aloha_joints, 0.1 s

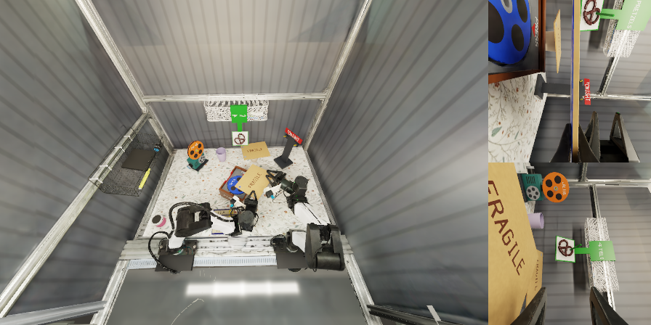R joints -5 66 21 42 -53 -92, 313 -194 238, 66 75 -1, 1 0 100, 44. L joints -79 120 56 65 -67 -92, 239 -109 163, 98 -21 0, 1 4 100, 4. Camera -135 -67 901, 63 1 -78, -2 -100 -2
[-1.374, 2.089, 0.970, 1.132, -1.165, -1.604, 0.04, -0.093, 1.143, 0.371, 0.738, -0.921, -1.599, 0.47]

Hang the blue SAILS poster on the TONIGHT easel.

[-1.273, 1.939, 0.866, 1.095, -1.003, -1.588, 0.00, -0.049, 1.165, 0.314, 0.836, -0.891, -1.598, 0.47]
